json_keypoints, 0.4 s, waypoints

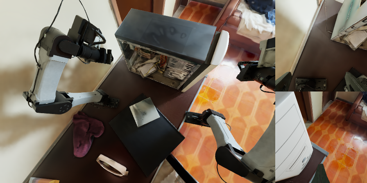R 232 -350 311, 79 15 -59, 21 -98 3, 0. L 196 292 295, 45 1 -89, 2 -100 0, 92. Camera -79 -2 713, 27 16 -95, 20 -97 -11
{"right": {"points": [137.0, -368.6, 382.1, 229.9, -340.5, 310.9, 234.2, -360.0, 311.5]}, "left": {"points": [142.5, 291.1, 402.1, 197.4, 236.3, 294.7, 195.6, 348.5, 295.1]}}

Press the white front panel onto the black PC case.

{"right": {"points": [166.5, -397.8, 253.7, 235.4, -311.3, 205.8, 249.8, -325.2, 205.6]}, "left": {"points": [142.5, 291.1, 402.2, 197.5, 236.3, 294.8, 195.7, 348.5, 295.2]}}
